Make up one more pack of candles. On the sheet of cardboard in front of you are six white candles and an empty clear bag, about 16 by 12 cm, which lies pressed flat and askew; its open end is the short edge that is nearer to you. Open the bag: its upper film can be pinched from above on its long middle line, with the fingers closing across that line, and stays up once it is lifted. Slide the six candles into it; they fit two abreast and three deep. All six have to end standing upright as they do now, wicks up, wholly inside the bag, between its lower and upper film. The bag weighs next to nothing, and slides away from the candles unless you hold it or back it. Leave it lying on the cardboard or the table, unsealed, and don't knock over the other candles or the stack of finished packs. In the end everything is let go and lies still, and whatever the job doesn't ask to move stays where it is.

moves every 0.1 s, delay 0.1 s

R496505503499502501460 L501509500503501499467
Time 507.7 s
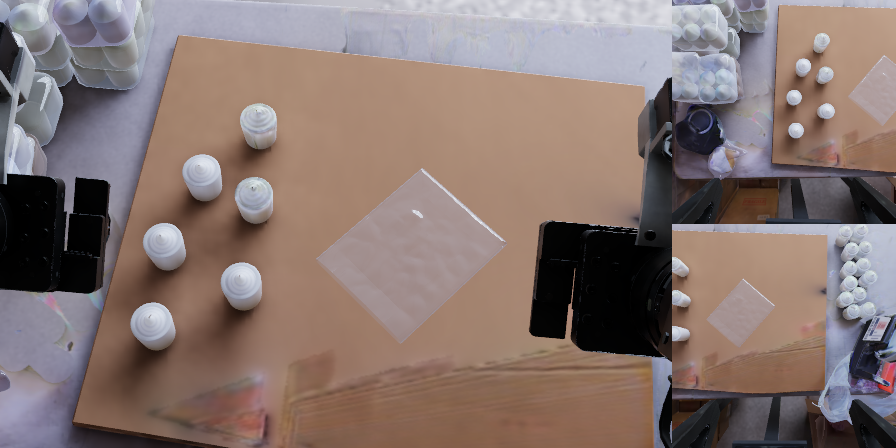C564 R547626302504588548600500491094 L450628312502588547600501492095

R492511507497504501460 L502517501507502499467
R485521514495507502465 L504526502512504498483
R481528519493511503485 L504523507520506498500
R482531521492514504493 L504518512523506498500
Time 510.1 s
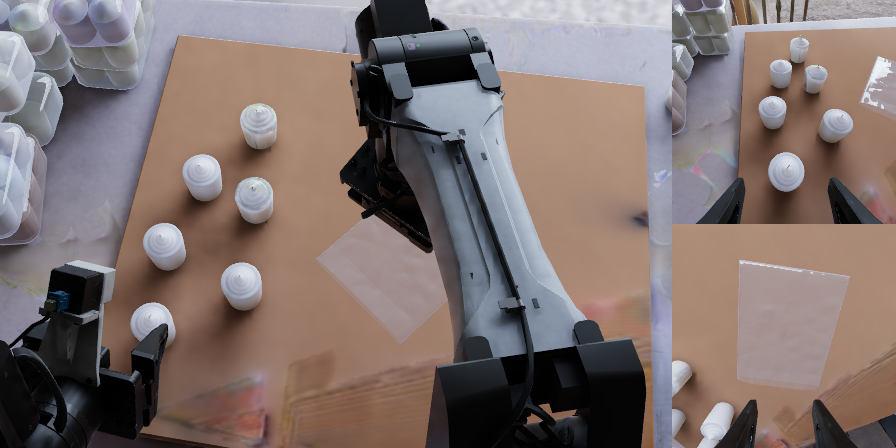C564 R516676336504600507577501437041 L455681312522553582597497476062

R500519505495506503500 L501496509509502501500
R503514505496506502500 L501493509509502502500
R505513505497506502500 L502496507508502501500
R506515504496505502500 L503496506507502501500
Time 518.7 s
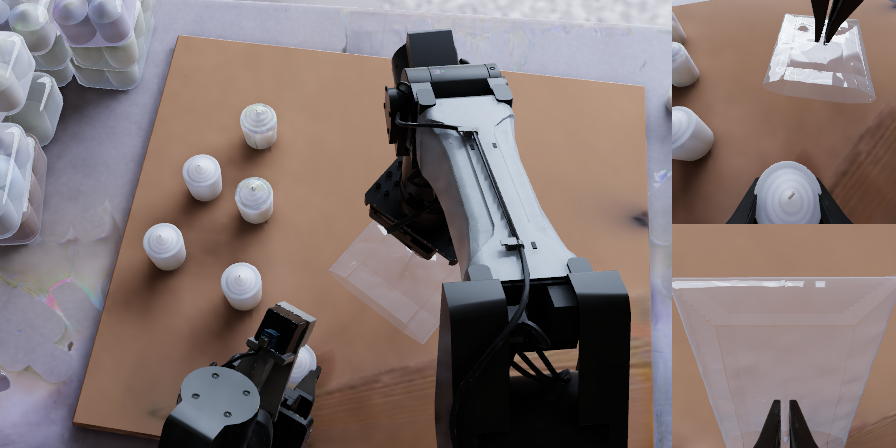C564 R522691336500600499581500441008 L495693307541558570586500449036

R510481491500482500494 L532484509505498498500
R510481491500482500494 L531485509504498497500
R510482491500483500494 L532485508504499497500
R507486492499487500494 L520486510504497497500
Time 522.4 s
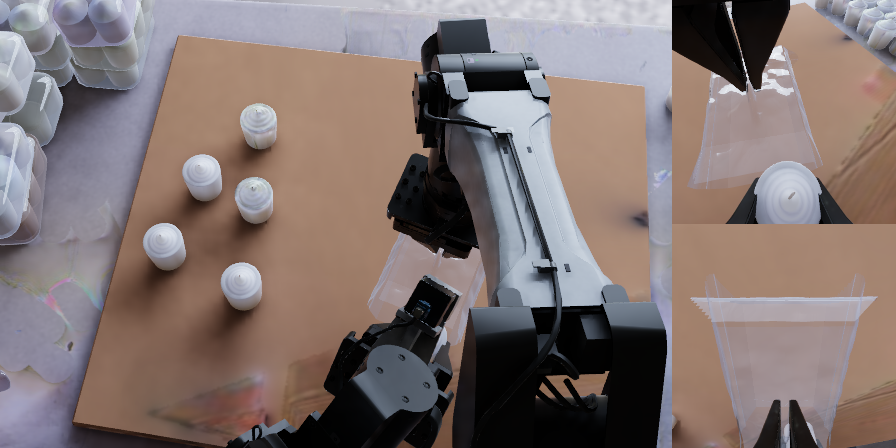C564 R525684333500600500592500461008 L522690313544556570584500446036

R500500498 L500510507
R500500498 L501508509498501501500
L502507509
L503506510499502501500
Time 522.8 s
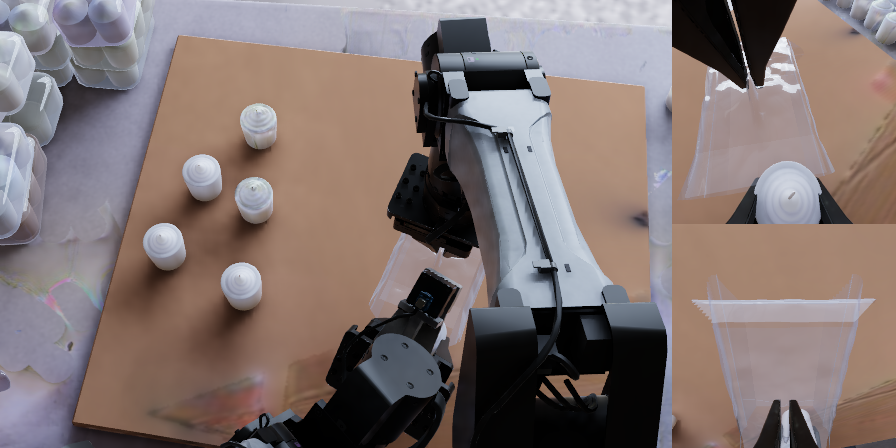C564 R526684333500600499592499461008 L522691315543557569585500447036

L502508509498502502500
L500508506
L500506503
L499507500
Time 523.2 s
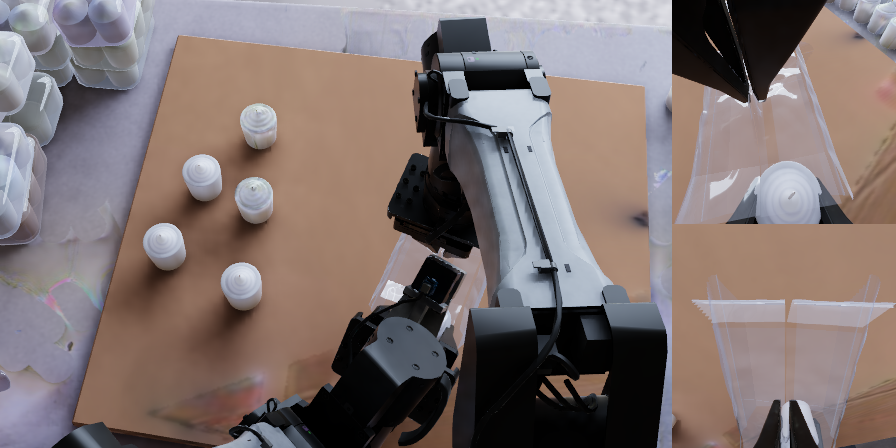C564 R526684333500600499592499461008 L523692318543558569585500447036

L499507500
L499507500
L499507500
L499506500
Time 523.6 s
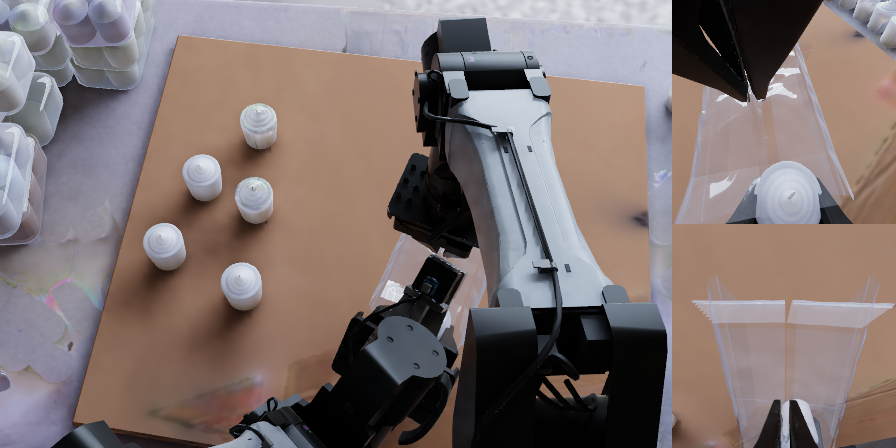C564 R526684333500600499592499461008 L523693318543559568584500446036

L499503500
hold
hold
hold
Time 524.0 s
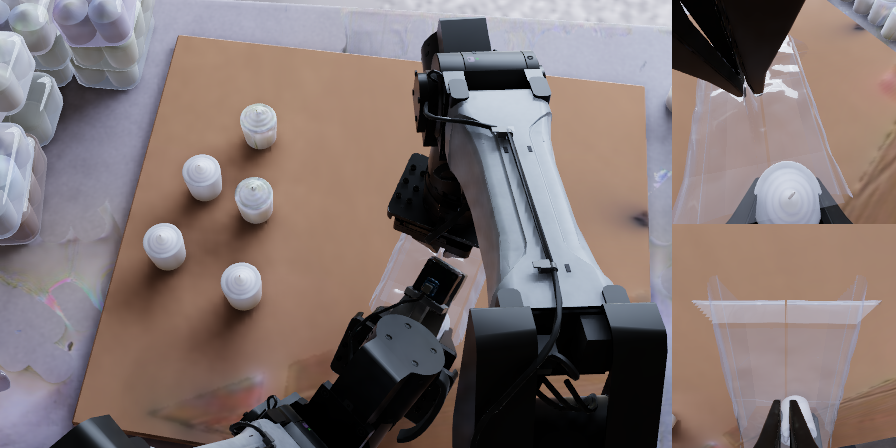C564 R526684333500600499592499461008 L523693317544559568584501445036

L499500500500500499514
L499500500500500499507
hold
hold
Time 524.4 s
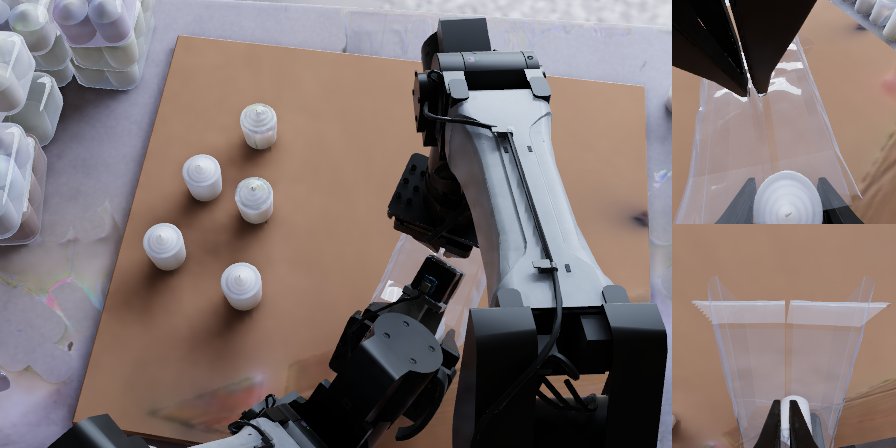C564 R526684333500600499592499461008 L523693318543559568584500446043

hold
hold
hold
L495498491501500499500
L490495483502500499500
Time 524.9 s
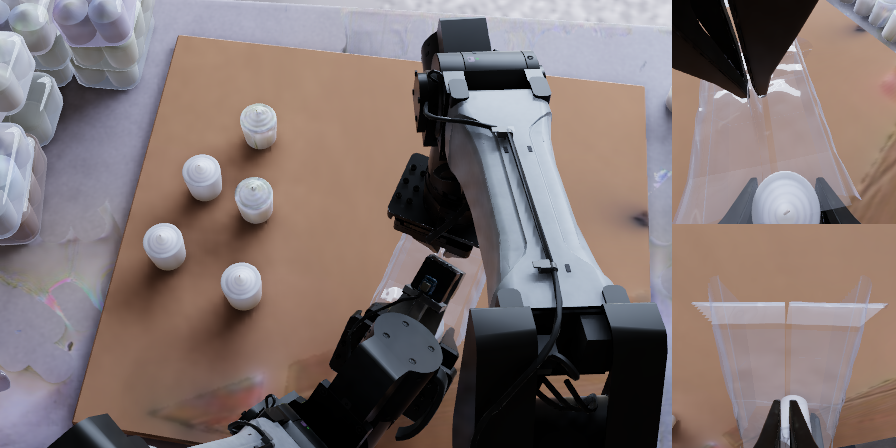C564 R526684333500600499592499461008 L523693318544559568584500446043

L483491476503499499519
L481482475505499497519
L473482489506497496510
L464486502506495496500
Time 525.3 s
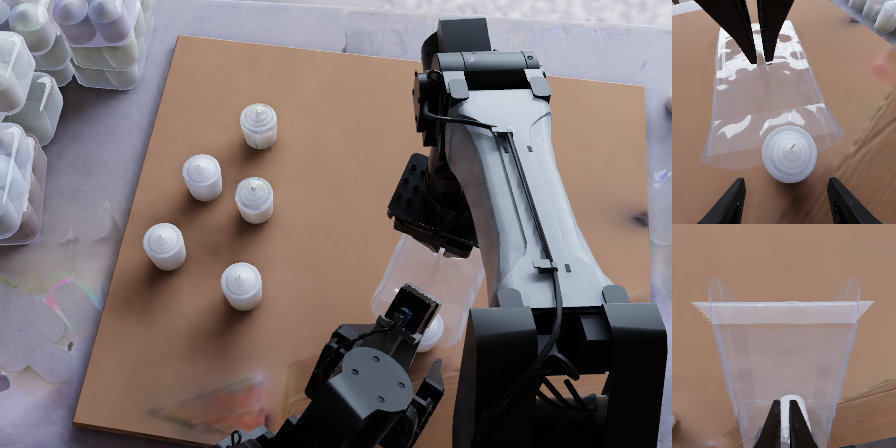C564 R526684333500600499592499461008 L516691310545556569583500445061

L463490510506494497500
L462491512506495498500
L465489511507497498500
L464487512507498497500
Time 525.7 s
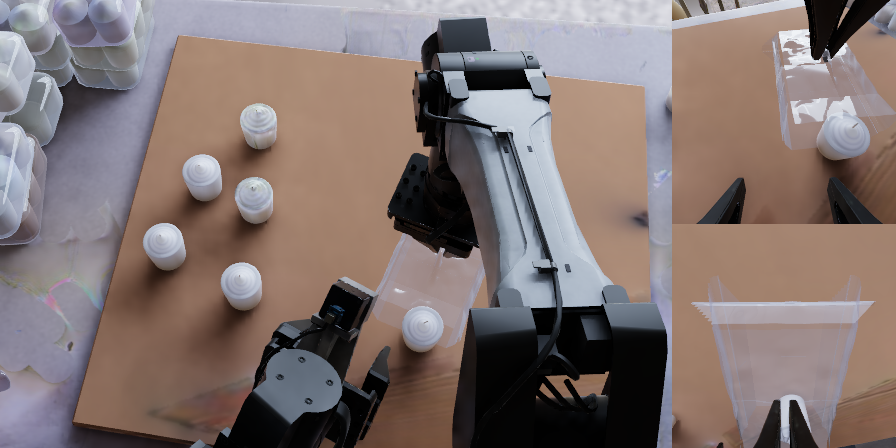C564 R526684333500600499592499461008 L502690314539552576589500454061

L465487512507499497500
L466487511507499497500
L470488509507500497500
L482490505506502498500
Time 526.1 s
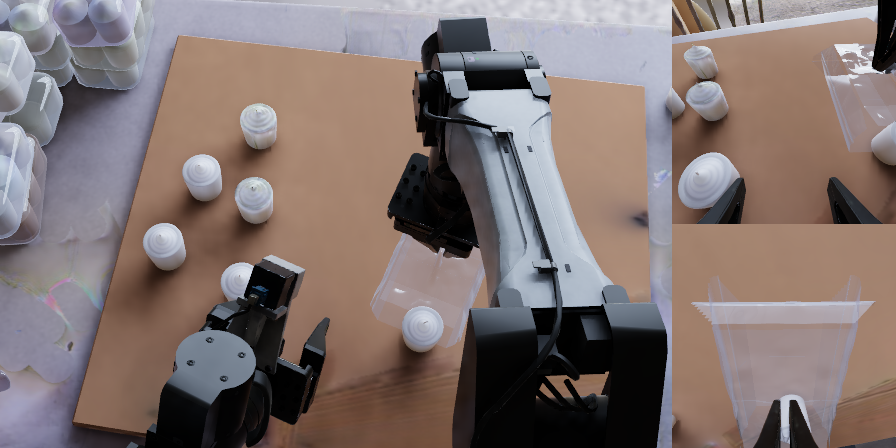C564 R526684333500600499592499461008 L488688320535547581592500461061

L487491505506503498500
L489491504505503499500
L486493505504501499500
L488495503503501499500
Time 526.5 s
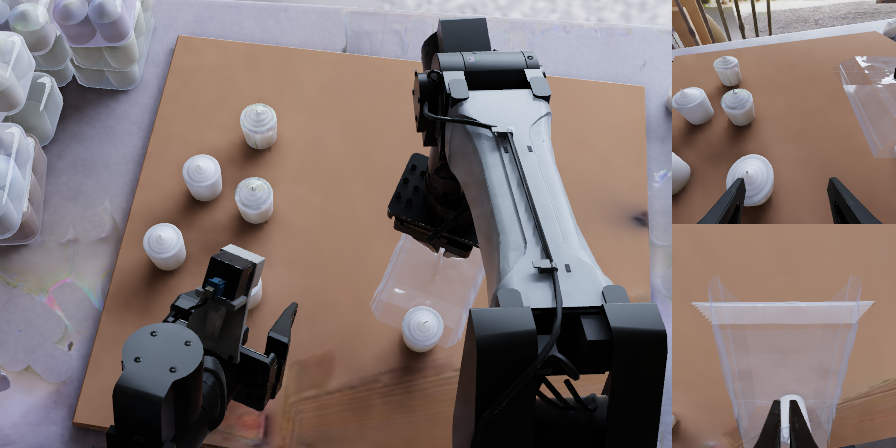C564 R526684333500600499592499461008 L482686322535543583592500461061

L491497502503502499500
L493498501
L495499500
L495499500501502500500
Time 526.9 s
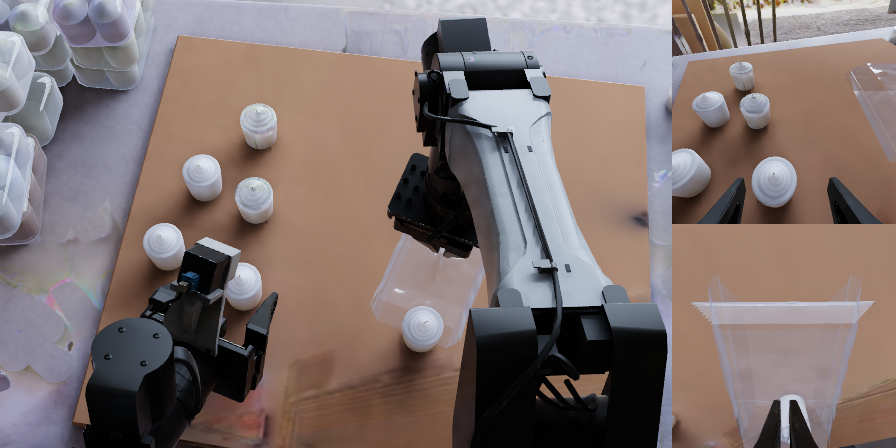C564 R526684333500600499592499461008 L478685323535541584592499462061

L495499501
L495499501501501499500
L498500500
hold
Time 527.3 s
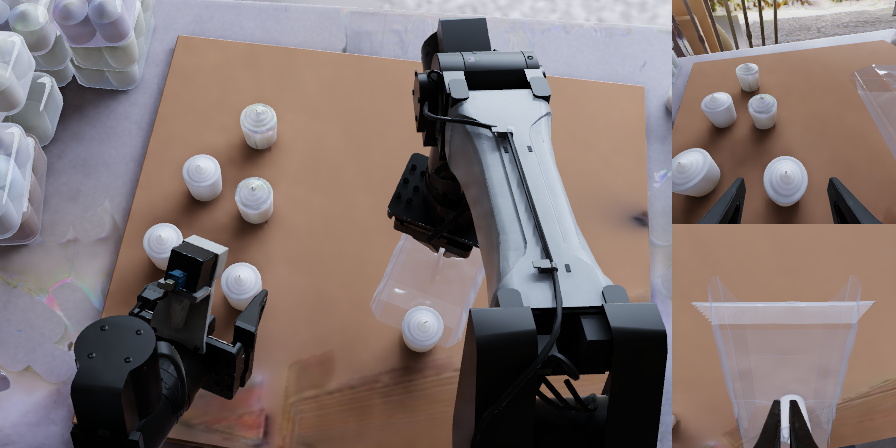C564 R526684333500600499592499461008 L476684324535540585593499462061

hold
hold
hold
hold
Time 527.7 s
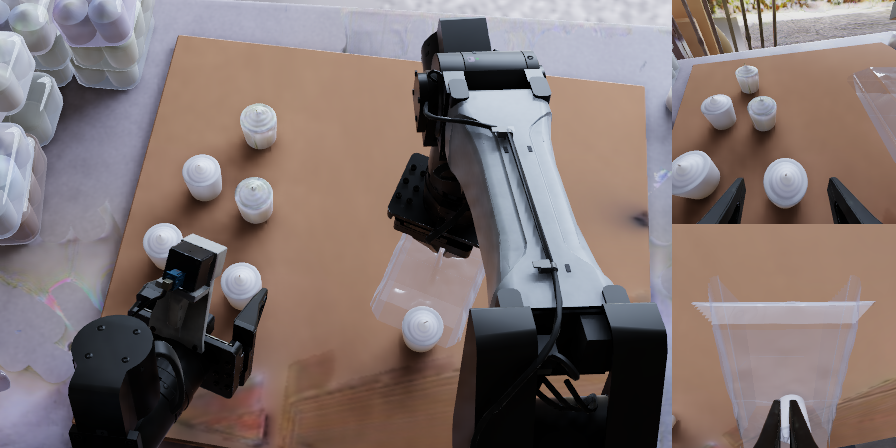C564 R526684333500600499592499461008 L476684324536539585592499461061

hold
hold
hold
L500509503497500502500
L501515507495499503500
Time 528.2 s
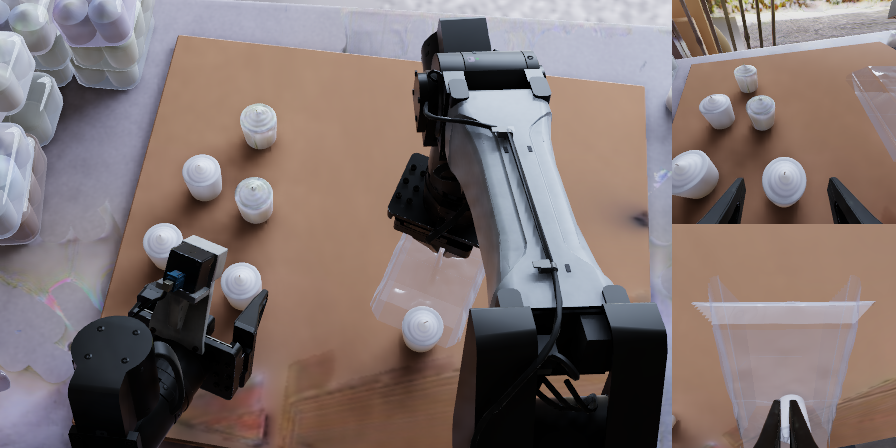C564 R526684333500600499592499461008 L476685324536540584592499461061

L501515508495499503500
L502508512497499502492
L502502513499499502492
L503502513499499502500
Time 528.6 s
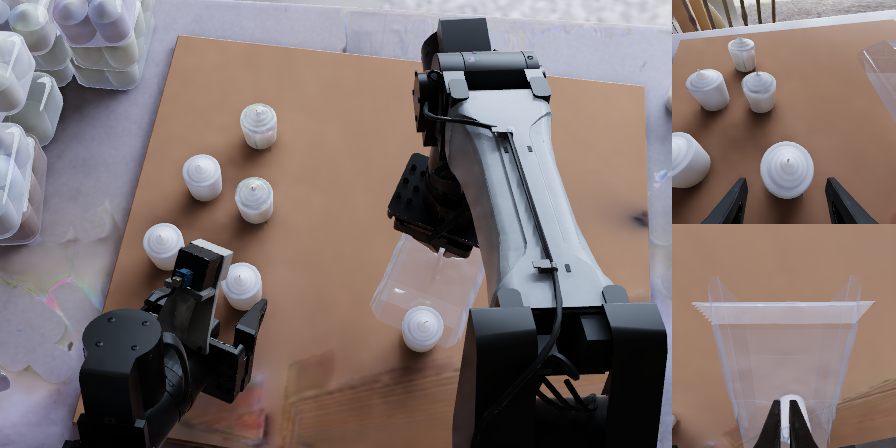C564 R526684333500600499592499461008 L476692325535547581592498461054

L502502511499499502500
L502503510499499502500
L502503509499499503500
L502504509499499503500
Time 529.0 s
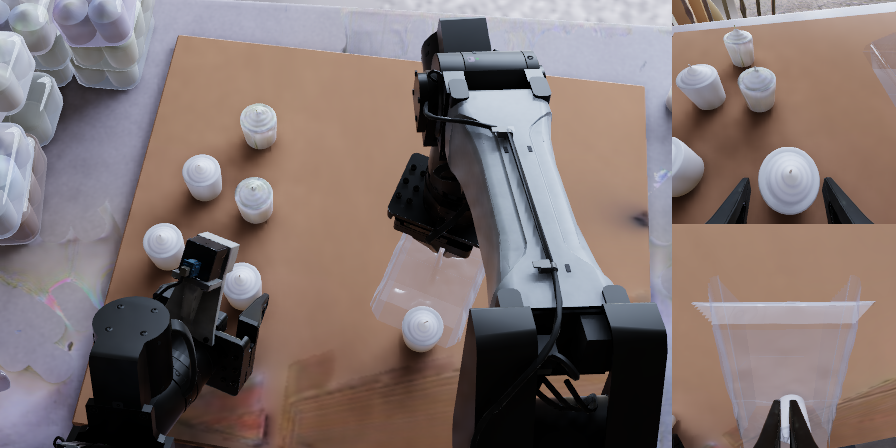C564 R526684333500600499592499461008 L477694326534550580592498462054

L502503509499499502500
L501501508
L501498507
L501496506
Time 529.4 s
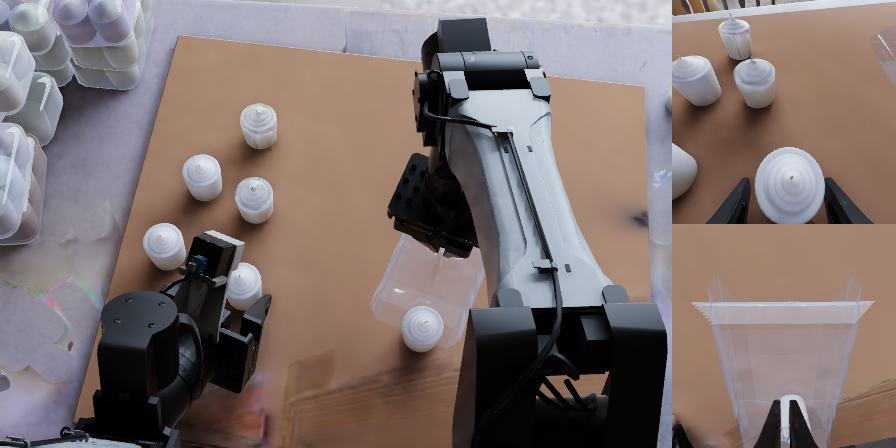C564 R526684333500600499592499461008 L477696327534552578592498462054

L501496506
L501496506
L501496506
L501497505
L500500502
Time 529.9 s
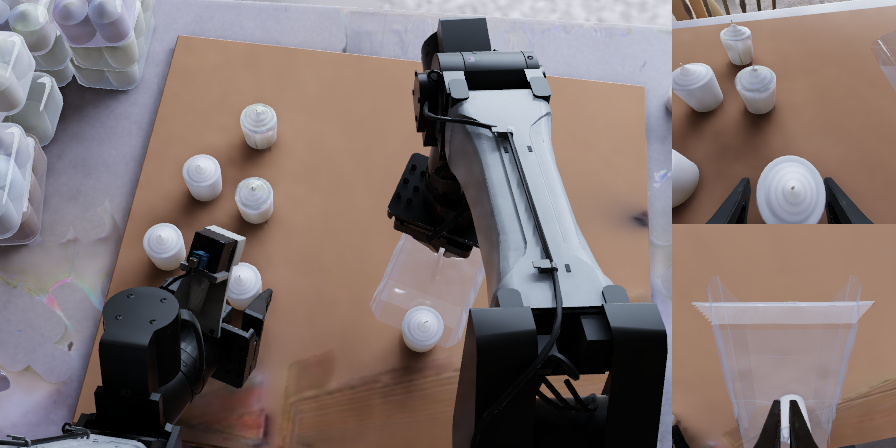C564 R526684333500600499592499461008 L477695328534551579592499462054

hold
L500502499
L500502499
hold
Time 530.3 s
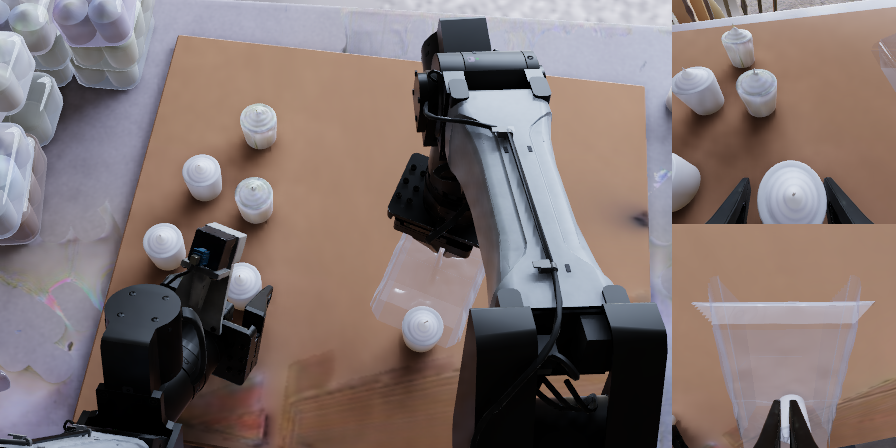C564 R526684333500600499592499461008 L477695328533551579593499462054

hold
hold
hold
L501500501500500500476
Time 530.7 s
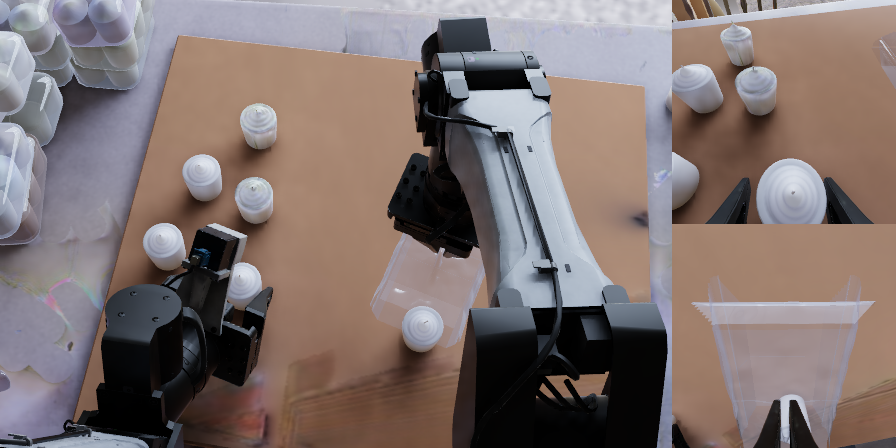C564 R526684333500600499592499461008 L477695328533551579593499462054

L501500501500500500476
L500500501500500500487
L500500500500500500494
L500490500503500499494
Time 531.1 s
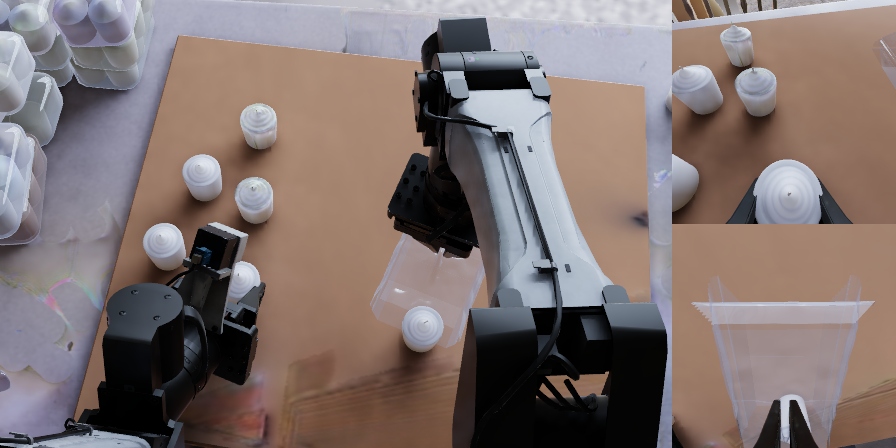C564 R526684333500600499592499461008 L477695328533551579593499462036

L500481499506500498494
L511477491507498498504
L522476482507497498500
L530486473503495498500
L527495472501491498500
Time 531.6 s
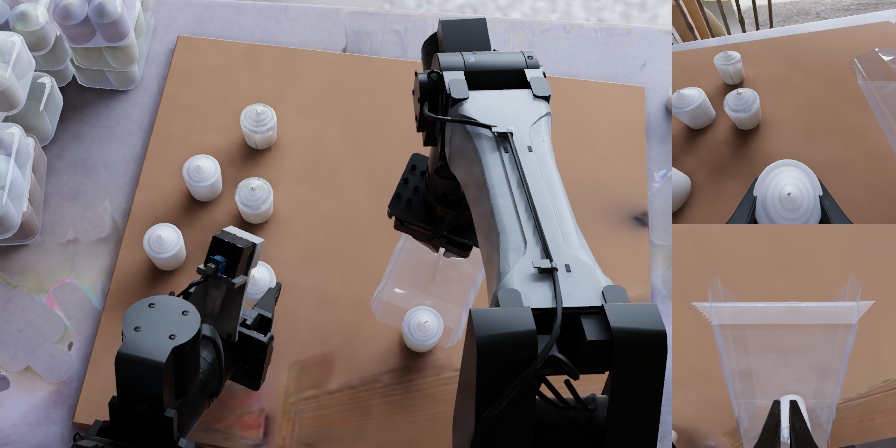C564 R526684333500600499592499461008 L486688324536545581591501459036

L519500476499488499500
L517502478499486499500
L517500481499484499500
L515500484500485499500
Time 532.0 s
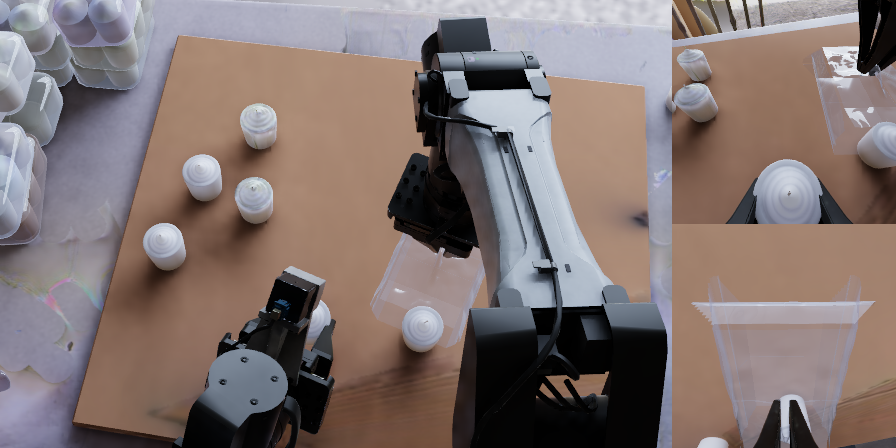C564 R526684333500600499592499461008 L498689314533547582592501462036

L516499488501484499500
L520498493501484499500
L513498497501486499500
L509498501501487499500
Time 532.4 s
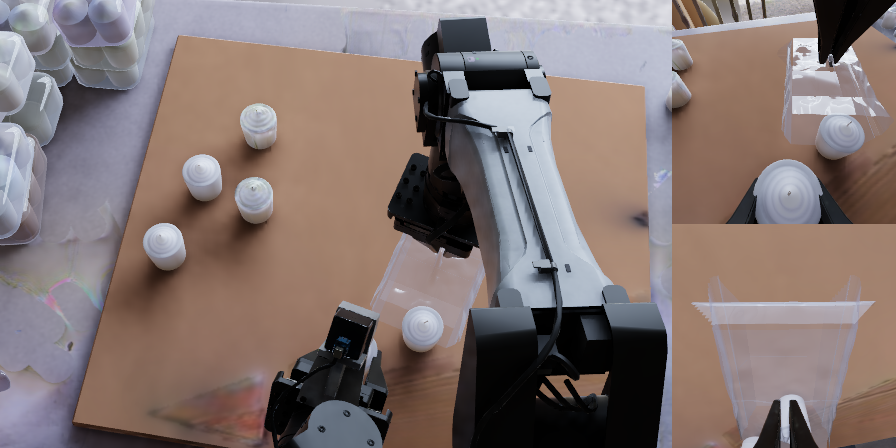C564 R526684333500600499592499461008 L509689309528548583594502467036

L506500504501488499500
L507502508500490500500
L509501511500493500500
L505499516500494499500
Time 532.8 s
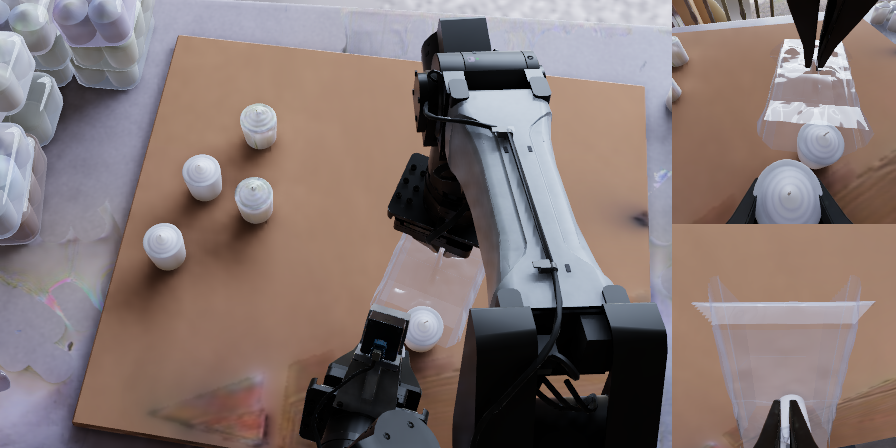C564 R526684333500600499592499461008 L513690311522548585597502474036

L505500517500496500500
L504502516499497500500
L503503515
L501502511
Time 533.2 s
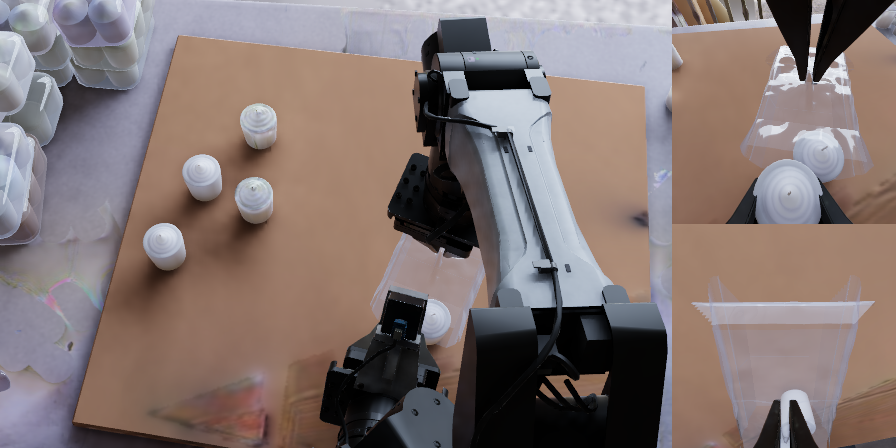C564 R526684333500600499592499461008 L516690315520549585597502476036

L501503509
L501503509499499500500
L502503510
L502502510499499499500
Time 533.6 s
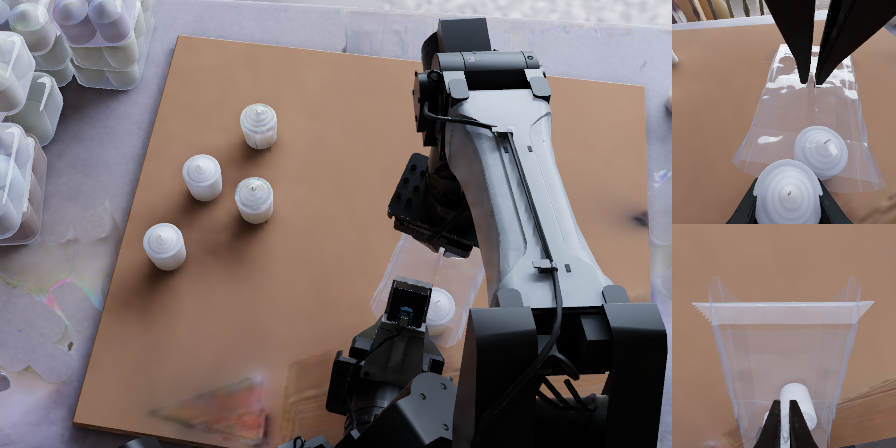C564 R526684333500600499592499461008 L517692317519550584597502477036

L502502510
L502502510499500500500
L501502508
L500501505
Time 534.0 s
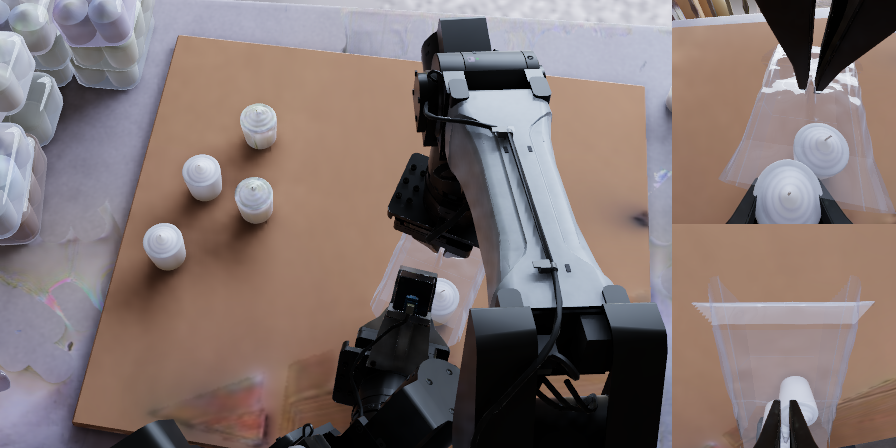C564 R526684333500600499592499461008 L518693319519551584597501477036

L499500503
L498499503
L498499503
L498499503
L499499502
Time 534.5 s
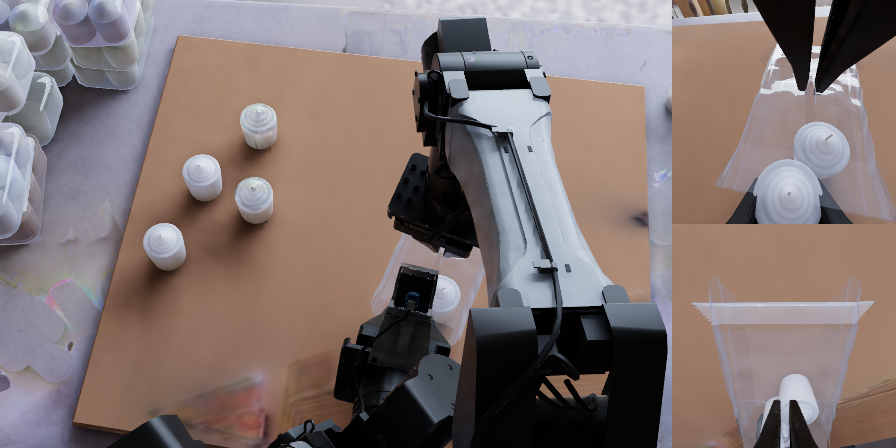C564 R526684333500600499592499461008 L518693320519551584597501477036

hold
hold
hold
hold
L500500500500500500514
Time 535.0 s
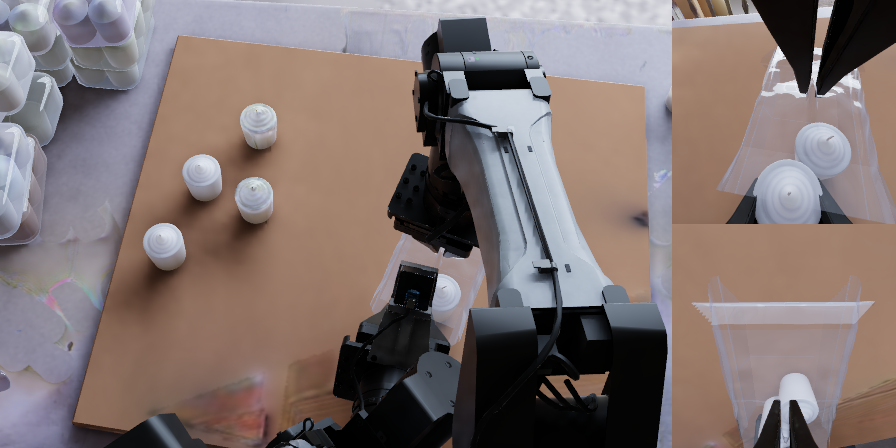C564 R526684333500600499592499461008 L518693320519551584597502477036

L500500500500500500507
hold
hold
hold
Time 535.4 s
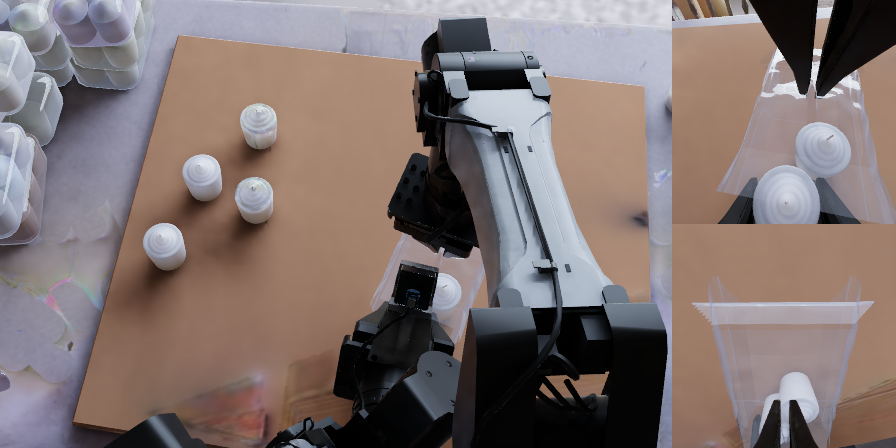C564 R526684333500600499592499461008 L518693320519551584597502477043

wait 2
L498498491501500499500
L496495482502500499500
L491492473504499499519
L487485469506498498519
L475484484506496497510
